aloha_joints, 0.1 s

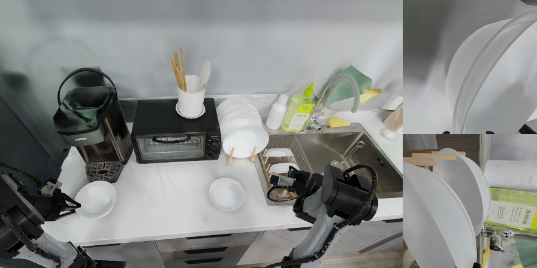R joints -24 114 28 68 -25 -98, 409 -418 52, 96 3 -29, 29 0 96, 8. L joints 53 91 51 -66 32 24, 186 411 73, 29 -51 -81, 46 -67 58, 26. Camera -113 -20 813, 68 0 -73, 3 -100 3
[0.931, 1.587, 0.895, -1.159, 0.563, 0.427, 0.28, -0.424, 1.993, 0.481, 1.183, -0.433, -1.708, 0.09]

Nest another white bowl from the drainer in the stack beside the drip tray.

[0.982, 1.567, 1.048, -1.378, 0.529, 0.496, 0.30, -0.423, 2.009, 0.483, 1.274, -0.452, -1.674, 0.00]
